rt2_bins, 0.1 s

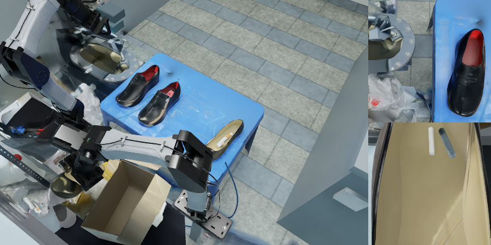R -174 53 172, -39 31 -87, -11 -95 -29, 71. L 275 353 318, 49 -1 -87, 1 -100 2, 92. Camera -226 -368 943, 45 29 -84, 57 -82 2

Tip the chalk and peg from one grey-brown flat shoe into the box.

0 128 128 128 128 128 128 170 128 128 128 128 128 128 0
